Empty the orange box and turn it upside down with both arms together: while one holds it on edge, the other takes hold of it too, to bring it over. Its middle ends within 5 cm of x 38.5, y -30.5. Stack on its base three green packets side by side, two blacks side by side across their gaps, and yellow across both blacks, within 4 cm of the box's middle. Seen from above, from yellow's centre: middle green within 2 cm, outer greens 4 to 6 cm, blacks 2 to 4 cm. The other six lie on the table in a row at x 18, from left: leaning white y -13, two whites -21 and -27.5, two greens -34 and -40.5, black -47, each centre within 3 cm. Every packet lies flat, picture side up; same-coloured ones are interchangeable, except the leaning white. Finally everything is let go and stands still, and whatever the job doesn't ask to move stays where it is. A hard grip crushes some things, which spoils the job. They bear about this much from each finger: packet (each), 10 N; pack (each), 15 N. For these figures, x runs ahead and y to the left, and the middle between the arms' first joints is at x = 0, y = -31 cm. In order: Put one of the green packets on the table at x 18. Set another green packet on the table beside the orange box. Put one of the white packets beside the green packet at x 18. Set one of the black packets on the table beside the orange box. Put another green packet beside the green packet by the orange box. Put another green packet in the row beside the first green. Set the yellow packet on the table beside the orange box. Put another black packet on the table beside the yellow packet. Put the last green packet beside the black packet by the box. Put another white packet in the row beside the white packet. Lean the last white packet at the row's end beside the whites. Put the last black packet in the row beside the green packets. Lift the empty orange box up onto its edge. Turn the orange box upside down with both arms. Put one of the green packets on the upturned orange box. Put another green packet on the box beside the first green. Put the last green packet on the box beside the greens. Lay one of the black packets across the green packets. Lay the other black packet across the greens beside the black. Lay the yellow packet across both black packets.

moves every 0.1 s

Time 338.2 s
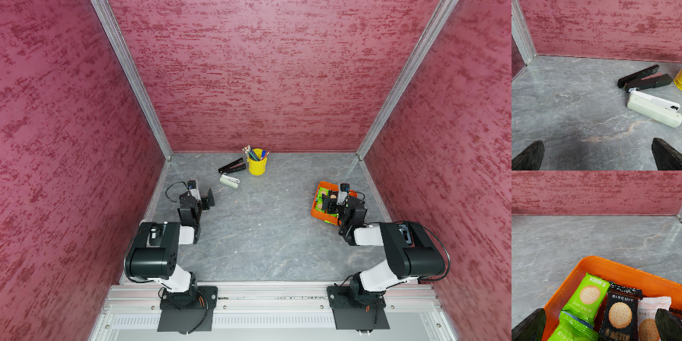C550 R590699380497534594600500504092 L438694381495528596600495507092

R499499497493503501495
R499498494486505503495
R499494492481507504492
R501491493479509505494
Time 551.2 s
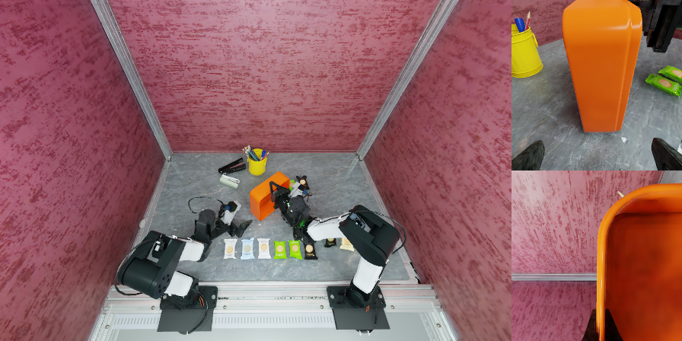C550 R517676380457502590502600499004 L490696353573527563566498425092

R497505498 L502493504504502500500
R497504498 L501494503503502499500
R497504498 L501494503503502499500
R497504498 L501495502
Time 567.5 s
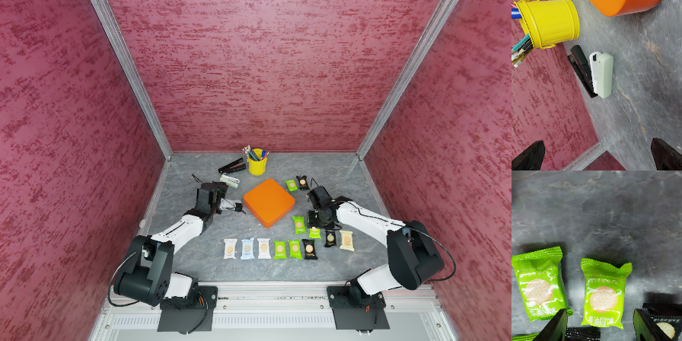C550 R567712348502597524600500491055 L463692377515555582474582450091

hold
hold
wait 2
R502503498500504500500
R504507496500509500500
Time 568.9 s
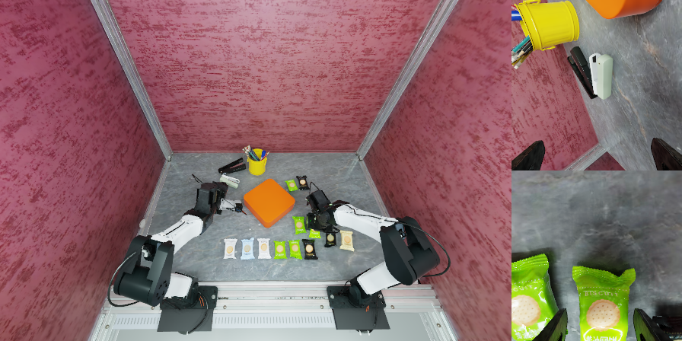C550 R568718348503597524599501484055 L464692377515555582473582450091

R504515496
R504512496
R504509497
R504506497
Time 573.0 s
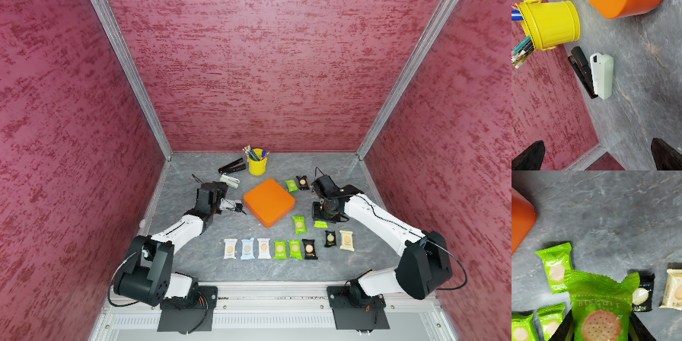C550 R567694349503597525599500485039 L464692377515555582474582450091

R472495519500486500500
R468500517498483499500
R468502516497482498500
R470502516497484498500
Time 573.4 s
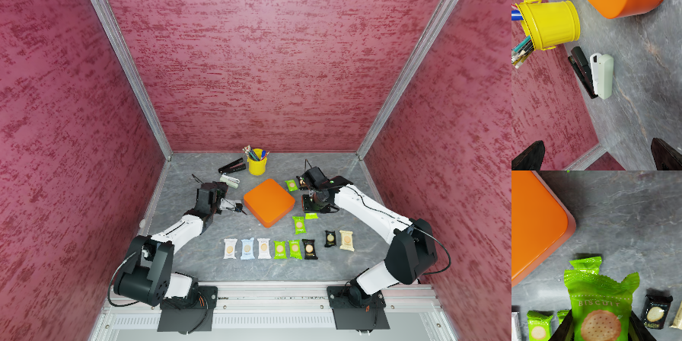C550 R556691357498596527600501502039 L464692377515555582474582450091

R468503517497483498500
R468505516496482497500
R471506514496483497500
R469508514496482497500
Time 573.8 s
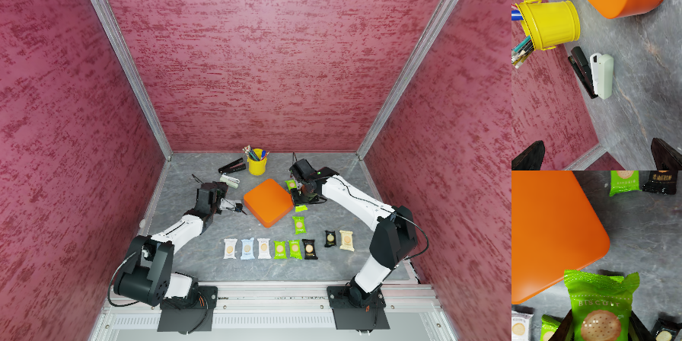C550 R545689364494596527598501519039 L464692377515555582474582450091

R469509513496481497500
R470510513496483498500
R469511513496483498500
R468512514496483497500
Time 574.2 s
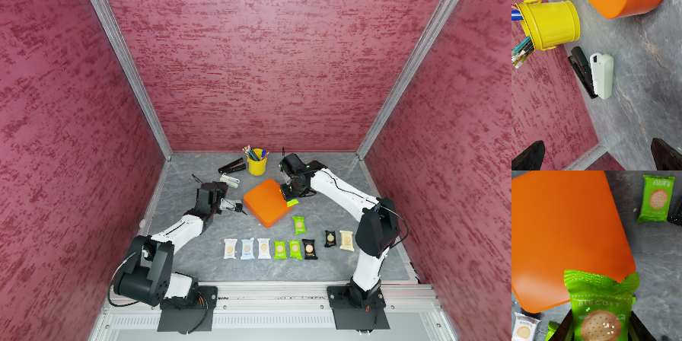C550 R535689371490596526594500535039 L464692377515555582474582450091

R468512514496484497500
R466513514496483497500
R467514513495481497500
R472515511495483497500
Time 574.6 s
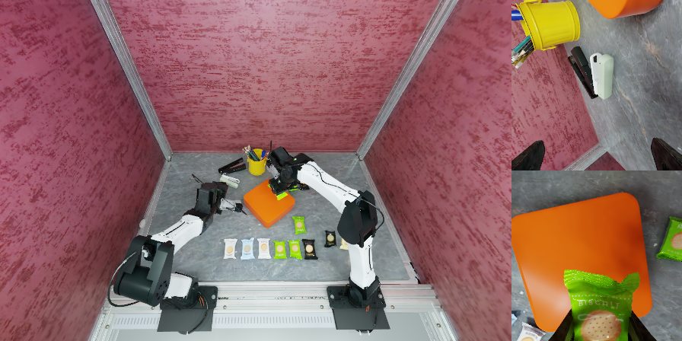C550 R523688379485596526587500550039 L464692377515555582474582450091

R477522507494483497500
R482529502494484496500
R489528498494488496500
R493531495495492496500
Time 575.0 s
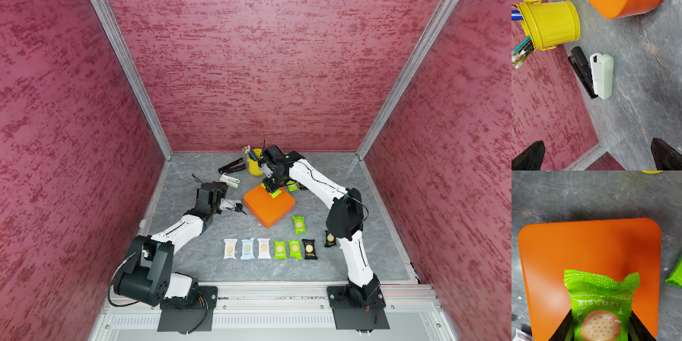C550 R518692382484596522579499561039 L464692377515555582474582450091

R497531494495496497500
R498532495496497498500
R498534495496498498500
R498529495496499499500
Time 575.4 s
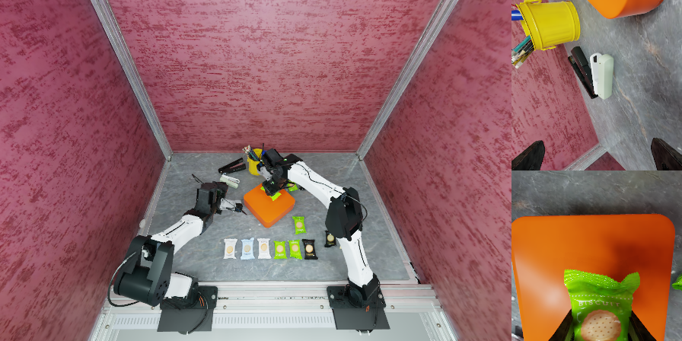C550 R518696381484597521578499563039 L464692377515555582474582450091

R497525497497499499500
R497523496497499499500
R498525495496499499500
R499527494496499499500
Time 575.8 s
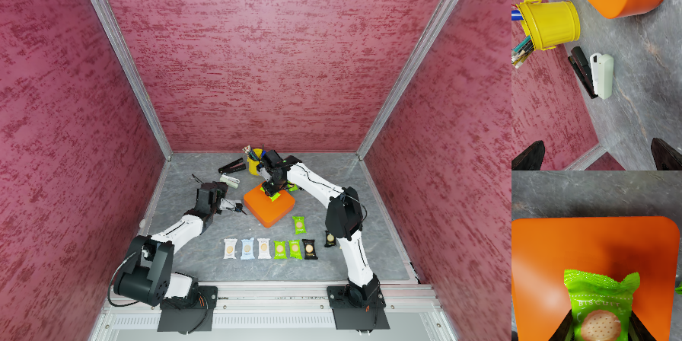C550 R517699382484596521578499563039 L464692377515555582474582450091

R499527494496499499500
R500526495496500498500
R499521495497500499500
R499519495497500499500
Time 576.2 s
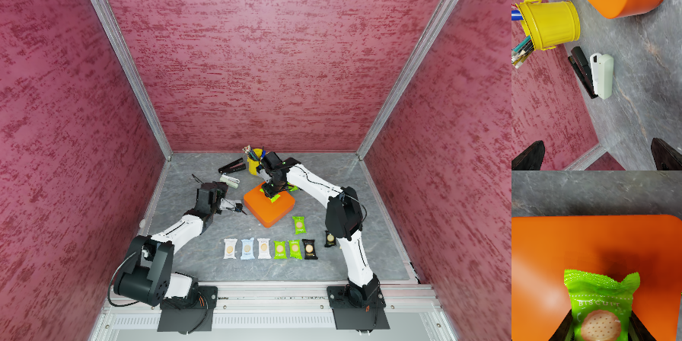C550 R517701382484596521577499563039 L464692377515555582474582450091

R500519494496500498500
R500517494496500498500
R500516495496500498507
R500516494496500498507
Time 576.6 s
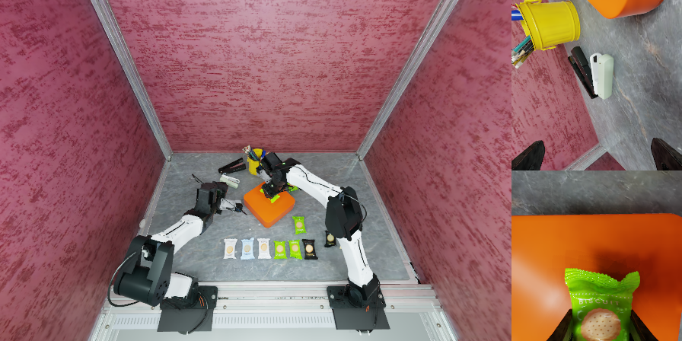C550 R517702382484596521577499563043 L464692377515555582474582450091

R500516495496500498505
R500514495497500499500
R501510496
R501505497
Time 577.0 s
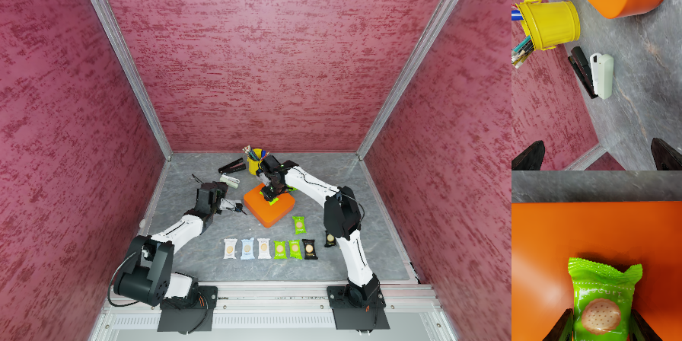C550 R518706380485597518577500564045 L464692377515555582474582450091

hold
R499498502
R499499501
hold
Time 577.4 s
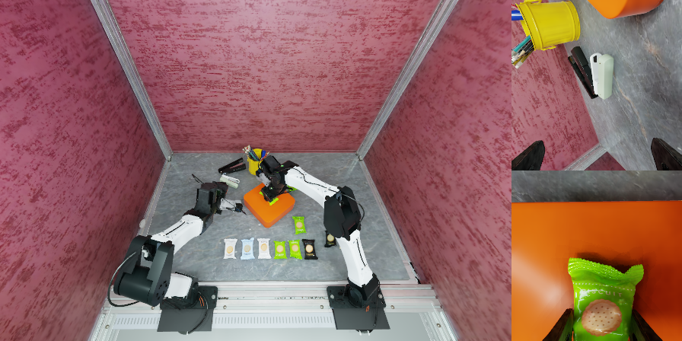C550 R517706380485597518577500564045 L464692377515555582474582450091

hold
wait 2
R500487500
R500476500
R506459496500506500500
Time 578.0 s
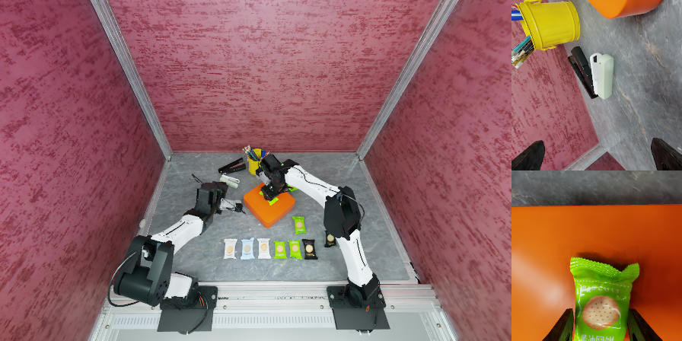C550 R517704380485597518577500564045 L464692377515555582474582450091

R511448491500511500500
R526459479499514499500
R536466472500515499500
R540470471501514499500
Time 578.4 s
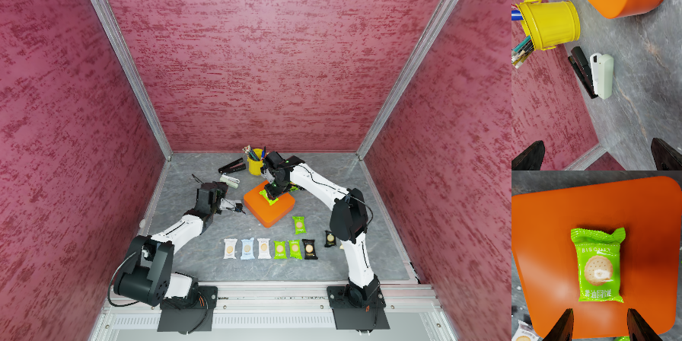C550 R522696374487598516584502555045 L464692377515555582474582450091

R538474475503514500511
R536480479504513500511
R539485478504514500508
R540484479505514500500
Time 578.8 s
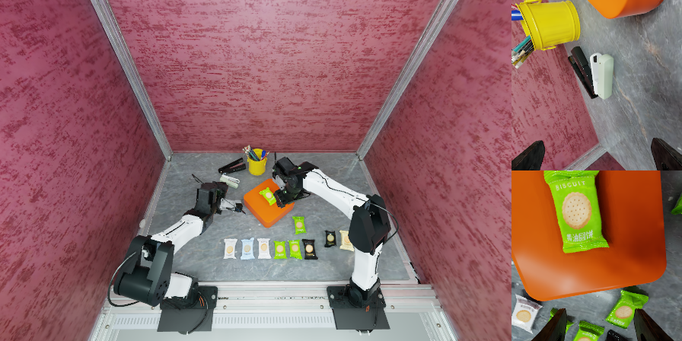C550 R533693364491598515589501545057 L464692377515555582474582450091

R531483485506512501500
R530489486507513501500
R531497485506514501500
R533502483505514500500
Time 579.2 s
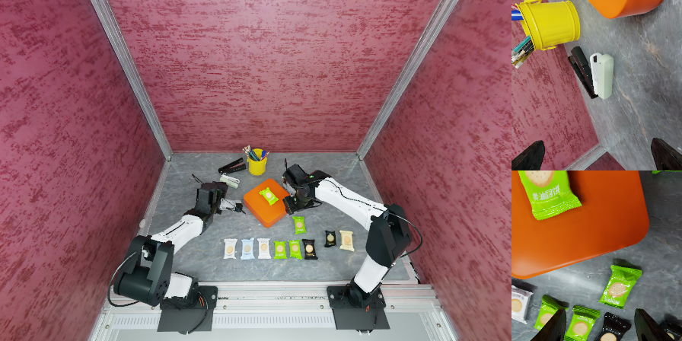C550 R542694356493598517594501535058 L464692377515555582474582450091

R528510489505515500500
R521516495507515501500
R517520498506514501500
R512511503506511501500
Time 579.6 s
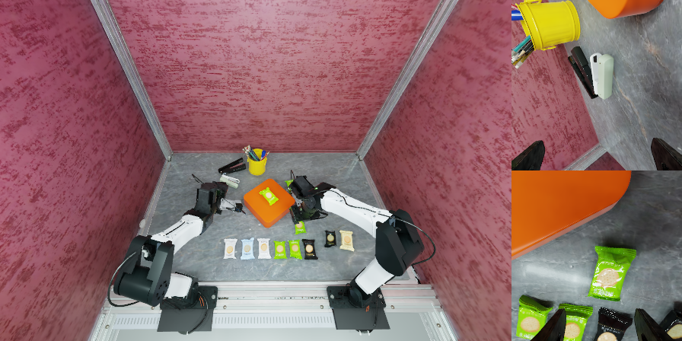C550 R549703350496599516597500523058 L464692377515555582474582450091

R507506507508509501500
R505503509508508501500
R506506505507507501500
R506505505506506500500
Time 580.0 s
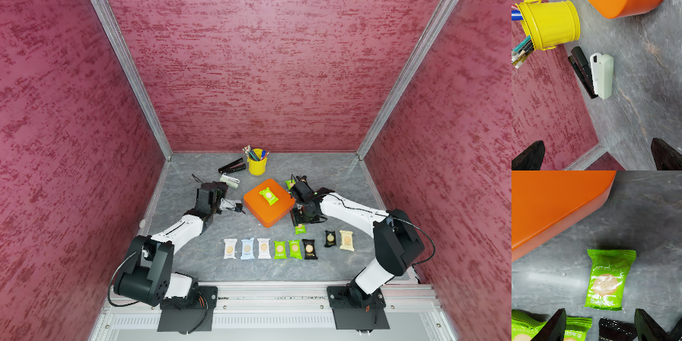C550 R550708350497598519599500517058 L464692377515555582474582450091

R505503505506505500500
R505500506506505500500
R505500505505505500500
R506501504504504499500
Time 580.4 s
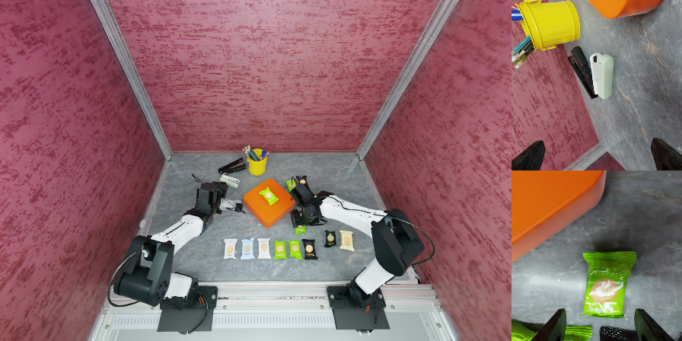C550 R550711350497598520599501513058 L464692377515555582474582450091

R506502504504504499500
R506501504504504499500
R506500503503503499500
R505498504503502498500
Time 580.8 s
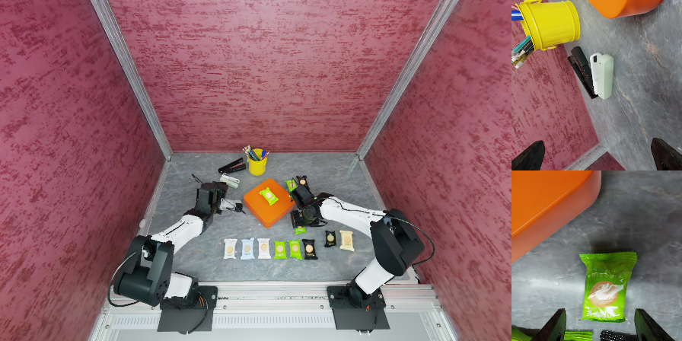C550 R550712350496598521599501511058 L464692377515555582474582450091

R505497504503502498500
R505496503503501498500
R506497503503501498500
R506497503502501498500
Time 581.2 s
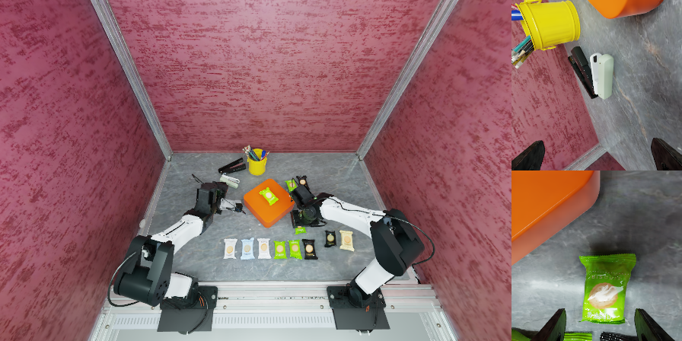C550 R550713350497597522599501511058 L464692377515555582474582450091

R505497502
R503496502
R502496501
R501496500
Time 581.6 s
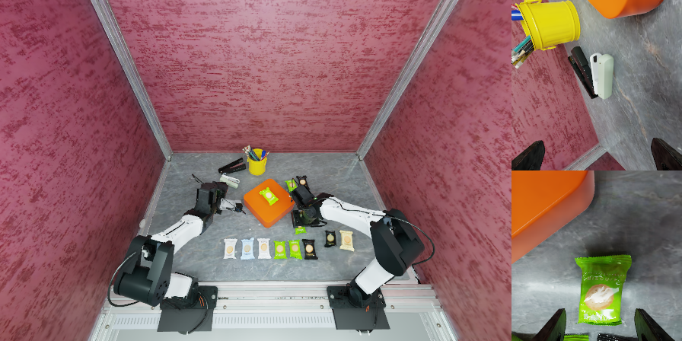C550 R551712351498597523599499510058 L464692377515555582474582450091

R500497500
R500497499
hold
hold
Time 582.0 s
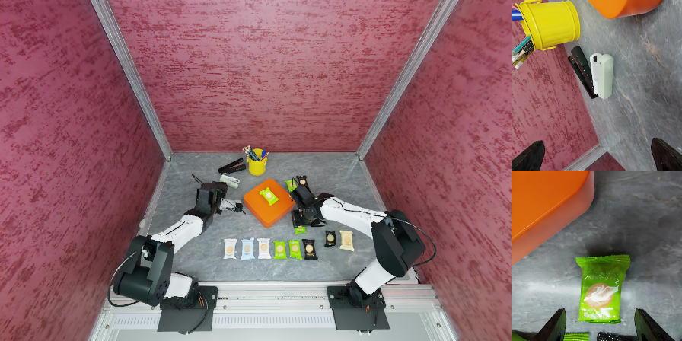C550 R551712351498597524599499510058 L464692377515555582474582450091

hold
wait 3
R500508501500503500500
R500514501500505500500
R501519501500507500500
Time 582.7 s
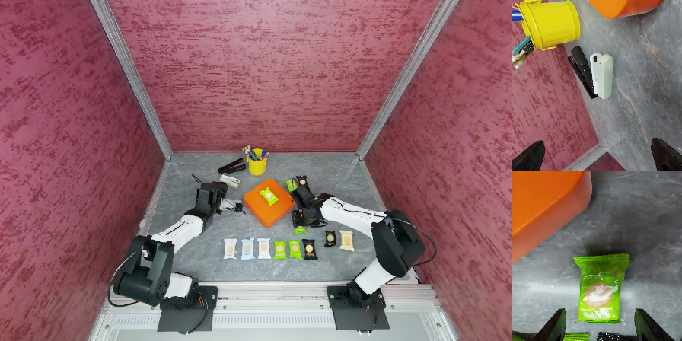C550 R552712351498597524600500508058 L464692377515555582474582450091

R501519501500506500500
R501519502500505499500
R500519503500503499500
R500519502
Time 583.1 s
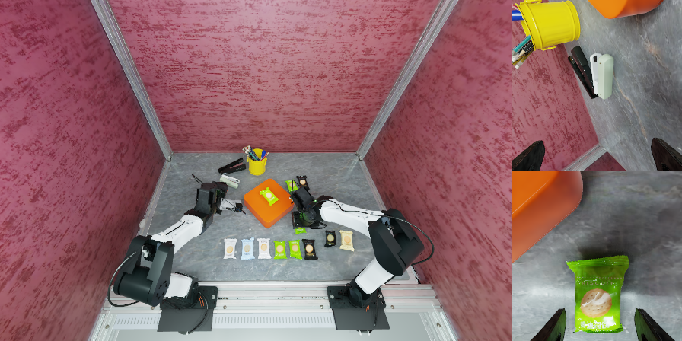C550 R552716351499597524600500504058 L464692377515555582474582450091

R500519501
R500519501
R499519501
R499517501
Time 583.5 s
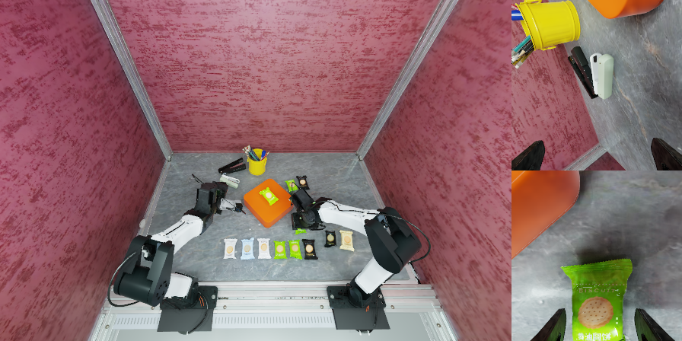C550 R552719351499597524600500504058 L464692377515555582474582450091

R500514501
R500511501
R500510500
R501510499
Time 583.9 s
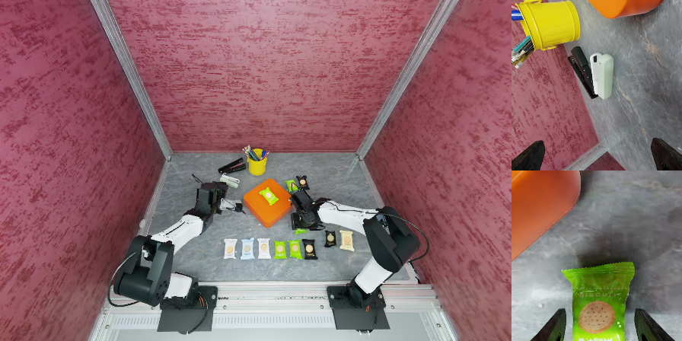C550 R552719351499597525600500504058 L464692377515555582474582450091

R501510499
R501509499
R500505499
hold
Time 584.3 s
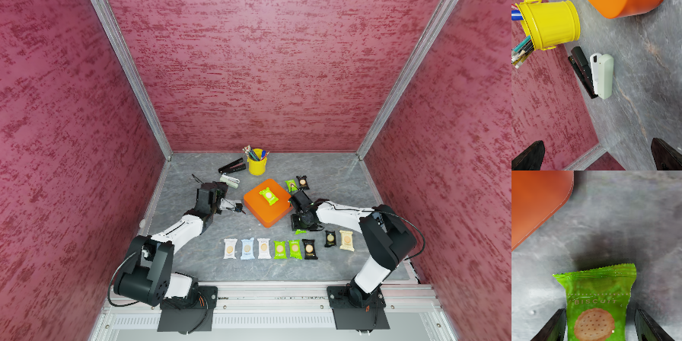C550 R552722351500597524600499503058 L464692377515555582474582450091

hold
R500500500500500500482
R500500500500500500482
R500500500500500500489
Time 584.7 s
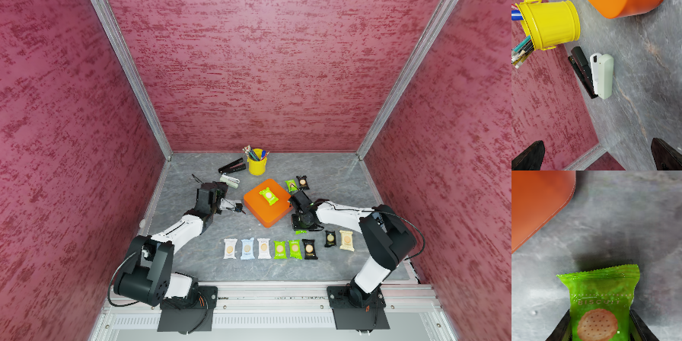C550 R552721351500597524600499503041 L464692377515555582474582450091

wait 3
R500489500
R500478500
R500457500
R499438502
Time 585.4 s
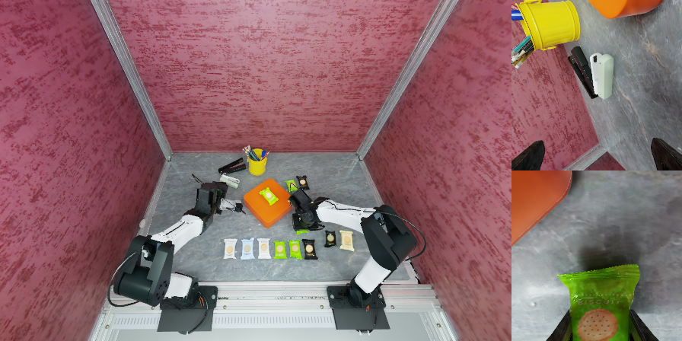C550 R552717351502598522600498503041 L464692377515555582474582450091

R498423504502500502500
R500422500
R504447494
R507472490497500498500
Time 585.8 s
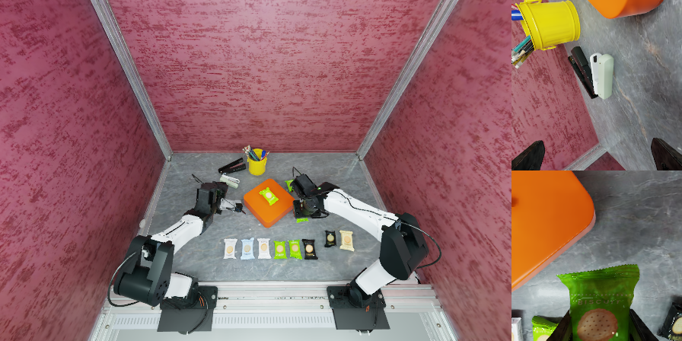C550 R550698354499597526600500503041 L464692377515555582474582450091

R508489489497500498500
R506491493
R503490497
R502490499
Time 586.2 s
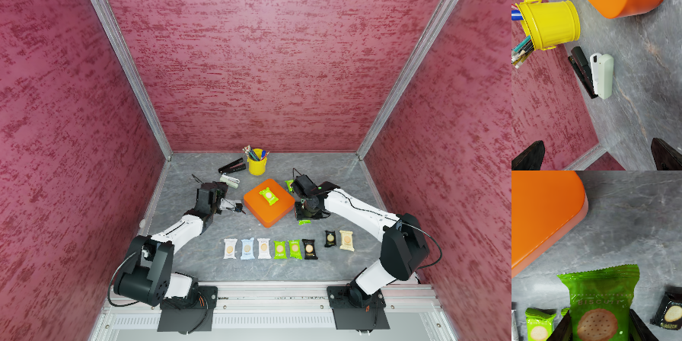C550 R552698351501597522600498503041 L464692377515555582474582450091

R501490500
R500491502
R499494502
R498496503
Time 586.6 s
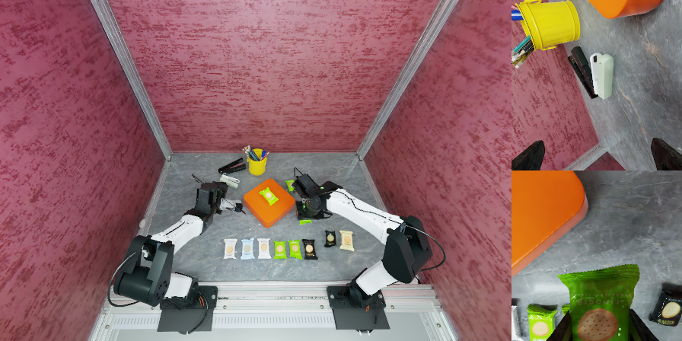C550 R552696351501597523600499503041 L464692377515555582474582450091

R498498502
R499498502
hold
hold
R486490506500492500500
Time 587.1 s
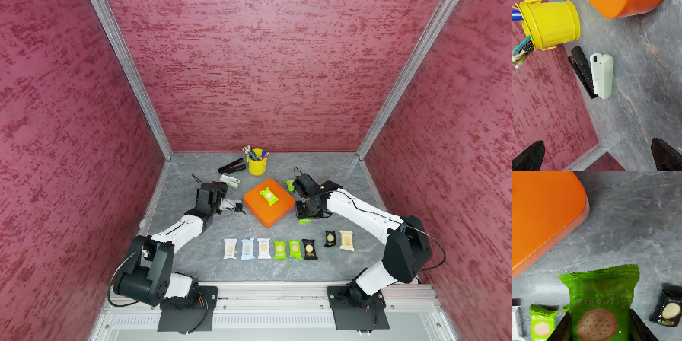C550 R552695351500597524600499503041 L464692377515555582474582450091

R474479512500485500500
R463480518499481500500
R458493516497479499500
R465508508494481497500
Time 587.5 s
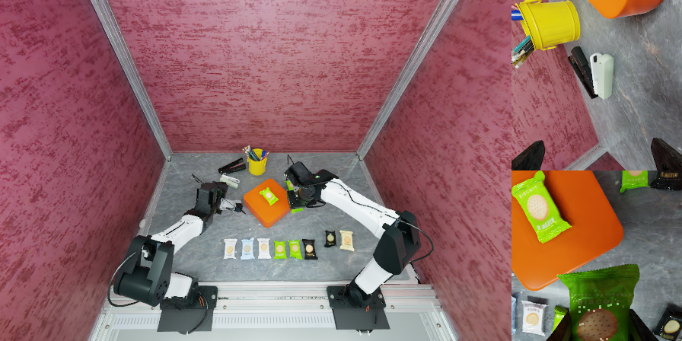C550 R540685359493595529598501519041 L464692377515555582474582450091

R465514507493482496500
R463512509494482497500
R461511512495482498500
R461513512495482498500
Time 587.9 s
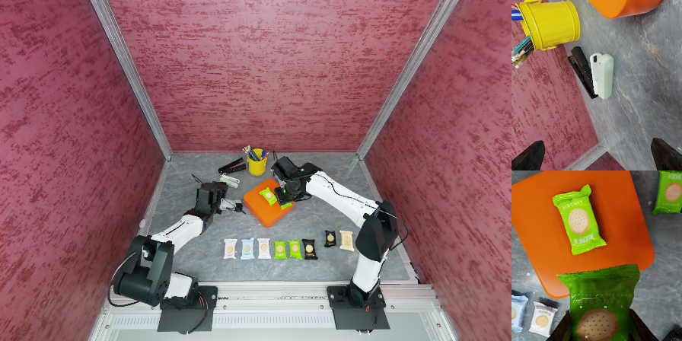C550 R529685364490596526594500535041 L464692377515555582474582450091

R461515511495483498500
R462515511495484498500
R461519510495482497500
R461521510495480497500
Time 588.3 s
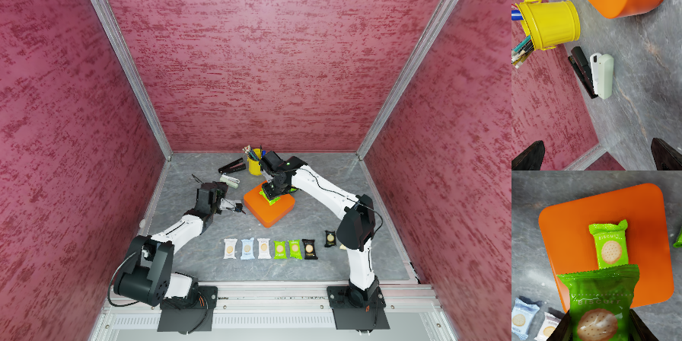C550 R518685370487596526589499546041 L464692377515555582474582450091

R470522506495483497500
R479533501494485497500
R486539498494487497500
R488538498495490498500
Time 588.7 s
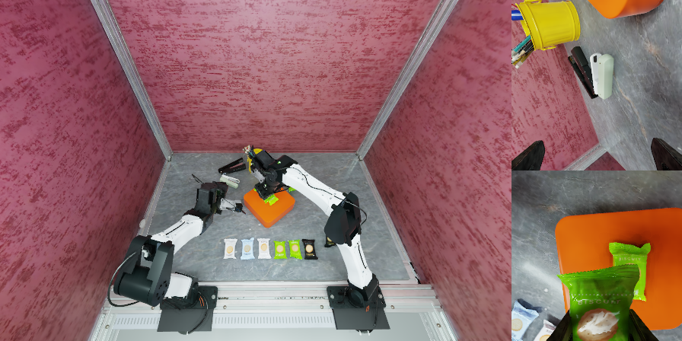C550 R510688372485596523581499558041 L464692377515555582474582450091

R489540498496493498500
R492540497496495499500
R493540497496496499500
R494537497496497499500
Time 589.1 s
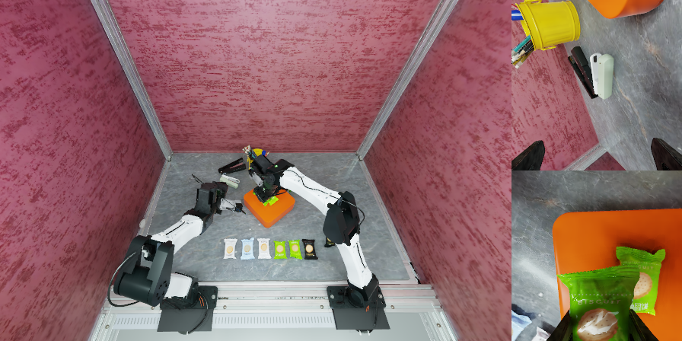C550 R509695373485597521579498562041 L464692377515555582474582450091

R494532498497498500500
R494530497496498500500
R495530496496498499500
R495528496496498499500
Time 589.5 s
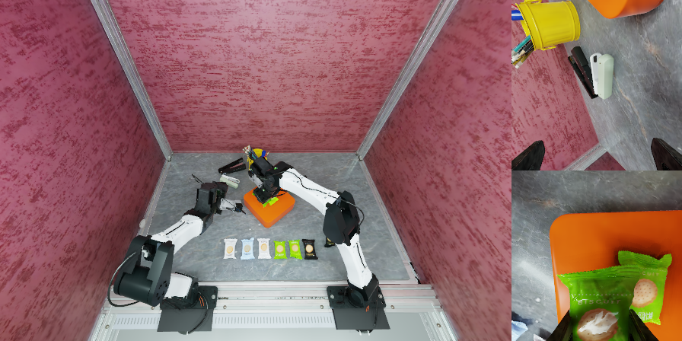C550 R509697373485596522578498562041 L464692377515555582474582450091

R496531496496498499500
R497532495495498499500
R497530495495498499500
R496526495496498499500
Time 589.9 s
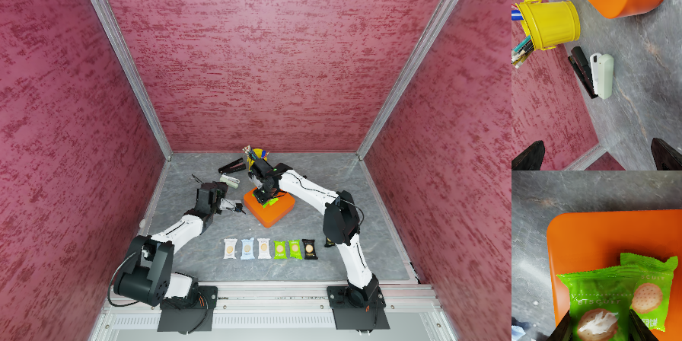C550 R508699373484596522578498562041 L464692377515555582474582450091

R497525495496498499500
R498525494495498498500
R498524494495498498507
R497523494495498498507
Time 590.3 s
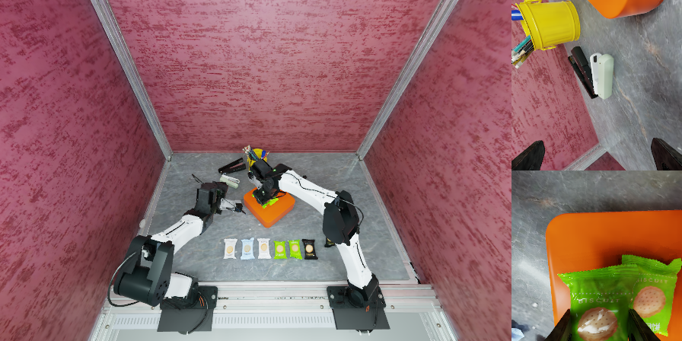C550 R508701373484596521578499562045 L464692377515555582474582450091

R498520495496498499505
R499514495497498499500
R500506497
hold
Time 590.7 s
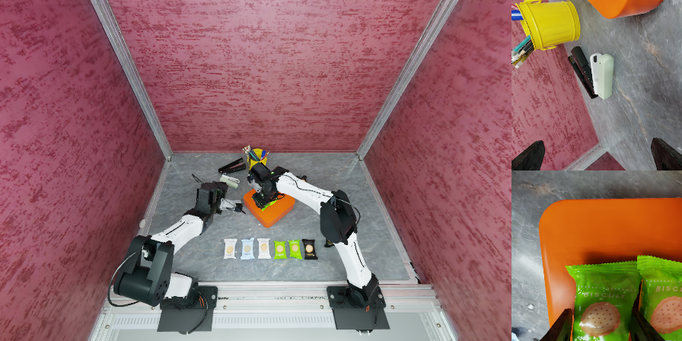C550 R508706372485597518577500564048 L464692377515555582474582450091

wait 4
R500488500
R500476500
R507460505500504500500
R514448510500508500500
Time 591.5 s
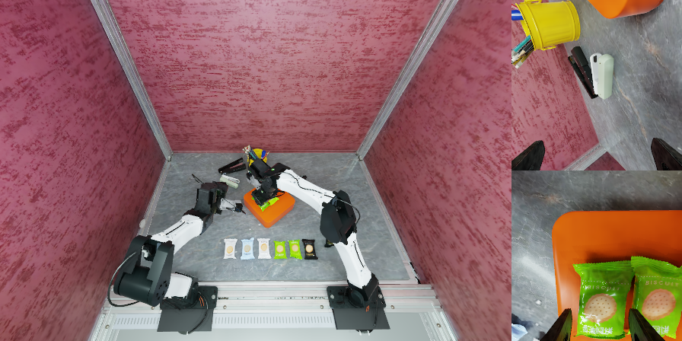C550 R507698373484597519577500564048 L464692377515555582474582450091

R525460512499510499510
R535478511497510498510
R547496513496511496505
R550497517497511497500
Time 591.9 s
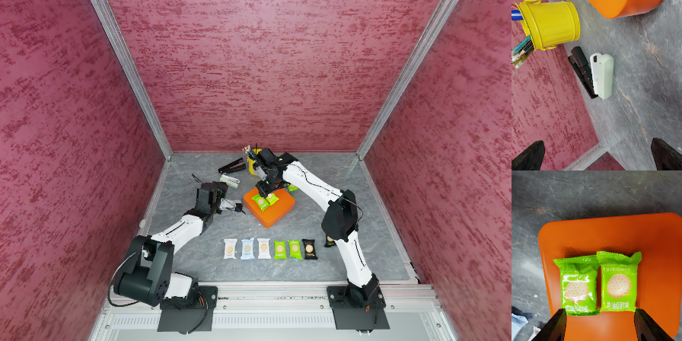C550 R513692377485597520581500559057 L464692377515555582474582450091

R544493516499509499500
R542486518501508500500
R541482519502507501500
R538479518503506502500
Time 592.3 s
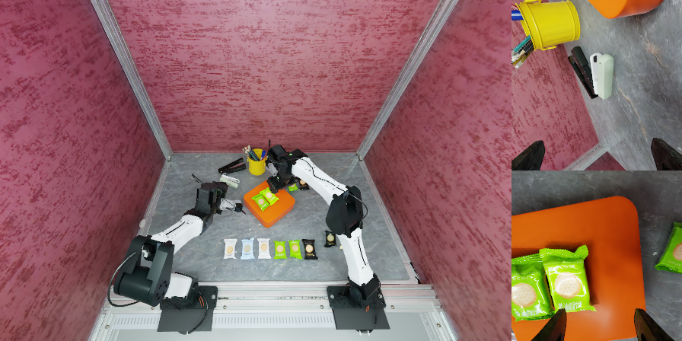C550 R526695384490598518586500550057 L464692377515555582474582450091

R540479518503506502500
R540479519503506501500
R537479517503506501500
R535486520503506501500
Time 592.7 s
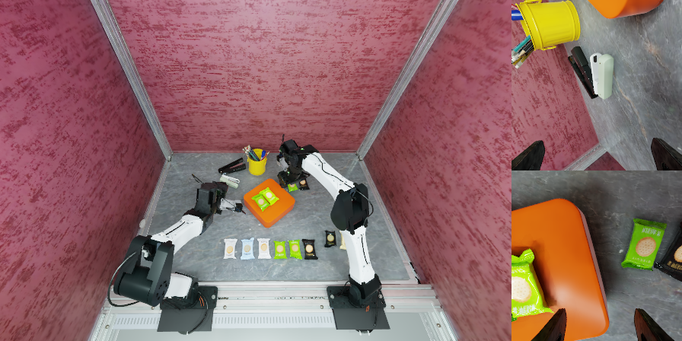C550 R539695391491598519590500543057 L464692377515555582474582450091

R532493523503507502500
R528499524503507502500
R520512525502507501500
R512523526502507501500
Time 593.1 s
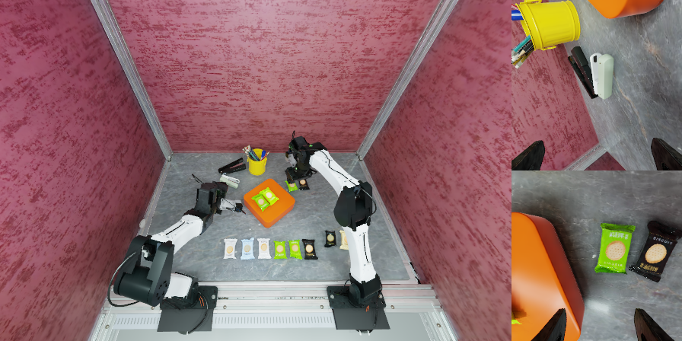C550 R547697397492598520593500537057 L464692377515555582474582450091

R506527524502507501500
R504517519502506501500
R505511517503506501500
R506509517503507501500
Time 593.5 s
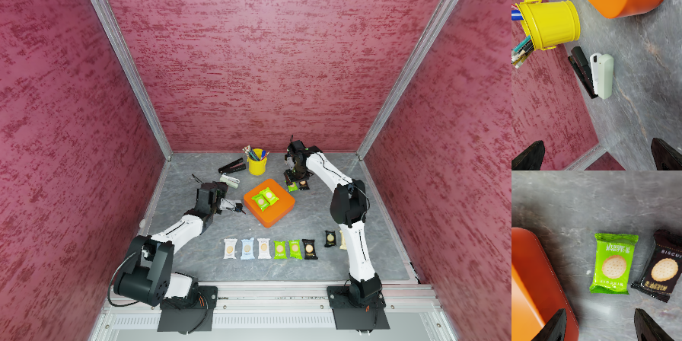C550 R547705401493598519594500535057 L464692377515555582474582450091

R506508517503507501500
R506508516503507501500
R506506514503506500500
R506503514503506500500
